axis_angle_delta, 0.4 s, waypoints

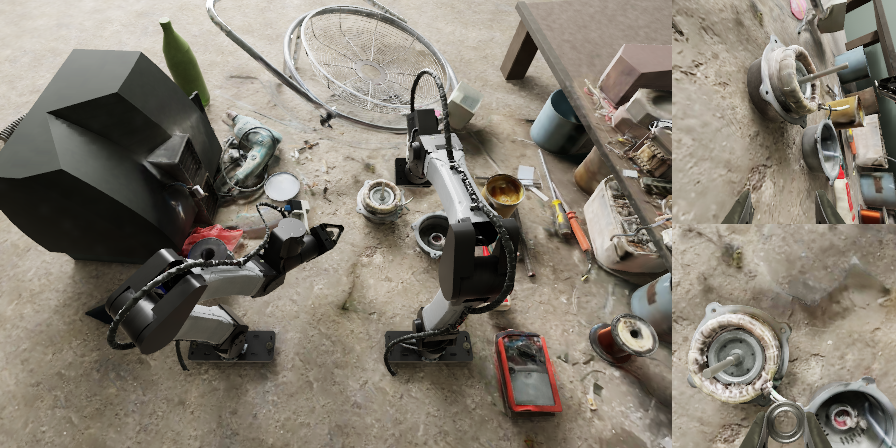R 370 -201 176, 41 -1 -91, -1 -100 1, 24. L 258 -11 113, 64 -65 -41, -7 -57 82, 39. Camera -196 -26 920, 51 1 -86, 1 -100 -1

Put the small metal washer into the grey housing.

right position: -2.6 -7.5 -7.1; rotation: 0.04 1.00 -0.05 0.7; gripper: 1.3
left position: 0.0 0.0 0.0; gripper: 4.0
